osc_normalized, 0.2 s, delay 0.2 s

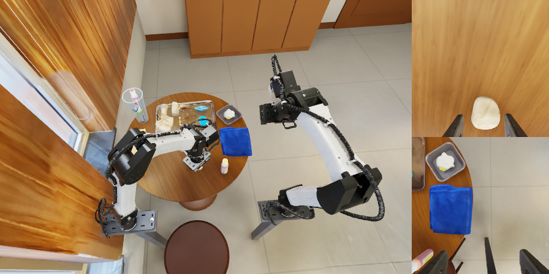R 284 -262 249, 47 0 -88, 0 -100 0, 69. L 213 28 19, 0 0 -100, 65 -76 1, 39. Camera -193 2 900, 53 -2 -85, -7 -100 -3

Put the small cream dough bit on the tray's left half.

[0.000, 0.000, 0.000, 0.000, 0.000, 0.000, -0.48, -0.001, -0.006, 0.000, 0.001, -0.007, -0.009, 0.17]
